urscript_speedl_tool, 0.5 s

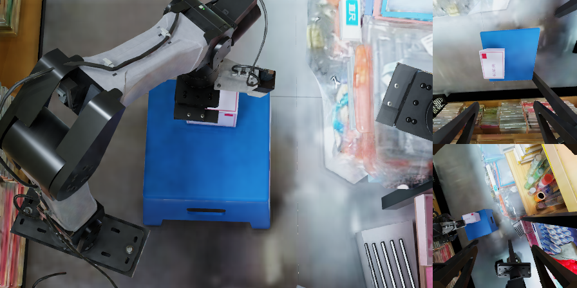R 263 676 209, 16 89 43, 94 0 -35, 92. L -20 945 316, 0 100 1, -8 1 -100, 91. Camera 1459, 1 97 23, 100 -1 0

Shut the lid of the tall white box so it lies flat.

speedl(in_tool([0.000, 0.000, 0.000, 0.00, 0.00, 0.00]), a=5) # right
rq_move(0) # right
speedl(in_tool([0.000, -0.001, 0.002, 0.00, 0.00, 0.00]), a=5) # left
rq_move(0) # left
